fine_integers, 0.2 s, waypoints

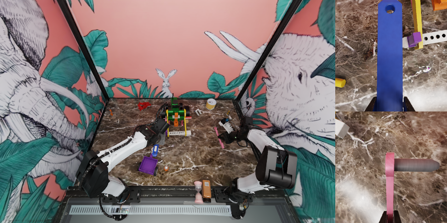R 319 -288 89, 37 49 -79, 54 -80 -25, 6. L 281 118 134, 46 -6 -89, -13 -99 0, 28. Camera -118 71 880, 63 -2 -77, 0 -100 2
31856,-28790,8883,-25525,-6714,-7109,563,28100,11807,13381,30112,-1901,7410,2787

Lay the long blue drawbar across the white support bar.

32476,-27012,10901,-24302,-8320,-8935,0,27963,8478,13704,30130,-760,8118,0
